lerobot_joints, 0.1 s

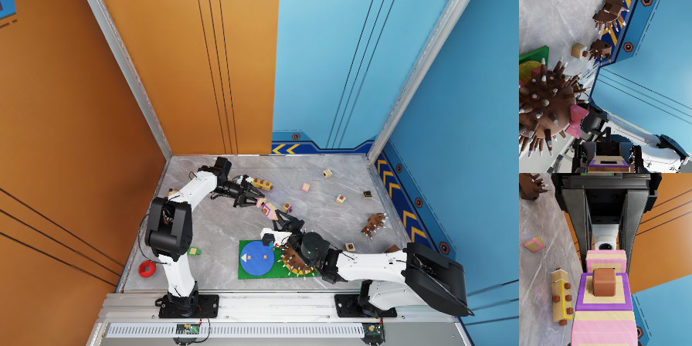R joints 63 78 25 49 30 -62, 247 -1 210, 83 55 -6, 29 -33 90, 31. L joints -14 107 82 -54 73 -32, 316 57 211, -18 -94 -29, 29 -33 90, 31. Camera -124 56 884, 65 0 -76, 0 -100 -1
{"right_j1.pos": 63.0, "right_j2.pos": 77.6, "right_j3.pos": 25.3, "right_j4.pos": 48.9, "right_j5.pos": 29.8, "right_j6.pos": -61.7, "right_grip.pos": 32, "left_j1.pos": -14.2, "left_j2.pos": 107.2, "left_j3.pos": 82.1, "left_j4.pos": -54.1, "left_j5.pos": 72.7, "left_j6.pos": -32.5, "left_grip.pos": 32}

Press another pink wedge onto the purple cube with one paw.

{"right_j1.pos": 63.0, "right_j2.pos": 77.6, "right_j3.pos": 25.3, "right_j4.pos": 48.9, "right_j5.pos": 29.8, "right_j6.pos": -61.7, "right_grip.pos": 0, "left_j1.pos": -14.6, "left_j2.pos": 106.6, "left_j3.pos": 81.3, "left_j4.pos": -52.8, "left_j5.pos": 72.4, "left_j6.pos": -33.5, "left_grip.pos": 0}
